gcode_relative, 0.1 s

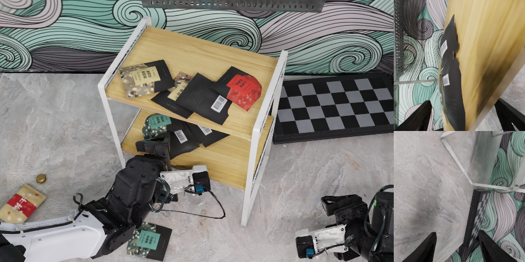R 263 -271 112, 72 26 -65, 60 23 76, 59. L 372 57 157, 88 -32 -36, -41 -12 -90, 90. Camera -126 0 924, 59 0 -81, 0 -100 0

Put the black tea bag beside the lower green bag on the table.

T1 G91 G1 X0.0 Y0.0 Z0.0 A0.0 B0.0 C0.0 S60.5
T2 G91 G1 X0.2 Y-0.2 Z-0.5 A0.0 B0.0 C0.0 S90.0
